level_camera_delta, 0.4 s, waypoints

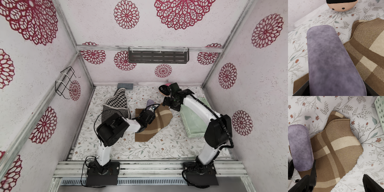R 198 731 510, -14 93 33, 94 23 -27, 81. L 50 838 518, 24 53 82, 83 33 -45, 65. Camera 902, 1 77 64, 100 -2 0

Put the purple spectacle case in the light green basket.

R451516511482515517508 L521469470507522498460
